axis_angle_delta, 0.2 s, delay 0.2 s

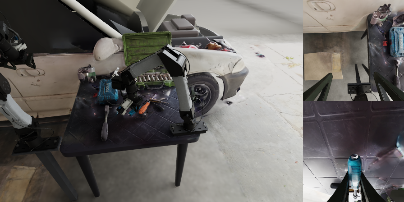R 151 -109 54, 0 -7 -100, 73 68 -5, 23. L 273 431 309, 43 -1 -90, -2 -100 0, 92. Camera -593 -101 730, 76 -11 -64, -14 -99 0

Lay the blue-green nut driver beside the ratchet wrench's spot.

right position: -4.5 1.9 1.1; rotation: 0.14 0.02 0.99 21.4; gripper: 0.0
left position: 0.0 0.0 0.0; rotation: 0.07 -0.99 0.13 0.1
